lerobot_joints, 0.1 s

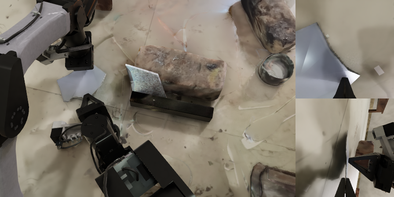R joints 51 121 44 58 11 -88, 331 157 34, 72 60 -34, 25 23 94, 2. L joints -2 127 100 -61 0 -111, 430 200 22, 2 1 -100, 95 32 2, 0. Camera 97 -65 755, 35 9 -93, 25 -97 0
{"right_j1.pos": 51.4, "right_j2.pos": 121.3, "right_j3.pos": 44.0, "right_j4.pos": 57.7, "right_j5.pos": 10.5, "right_j6.pos": -87.7, "right_grip.pos": 2, "left_j1.pos": -1.7, "left_j2.pos": 127.3, "left_j3.pos": 99.9, "left_j4.pos": -61.1, "left_j5.pos": 0.0, "left_j6.pos": -110.9, "left_grip.pos": 0}

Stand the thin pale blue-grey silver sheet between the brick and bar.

{"right_j1.pos": 51.4, "right_j2.pos": 120.8, "right_j3.pos": 44.1, "right_j4.pos": 57.9, "right_j5.pos": 10.3, "right_j6.pos": -87.8, "right_grip.pos": 0, "left_j1.pos": -1.7, "left_j2.pos": 128.1, "left_j3.pos": 100.1, "left_j4.pos": -62.0, "left_j5.pos": 0.6, "left_j6.pos": -110.3, "left_grip.pos": 0}
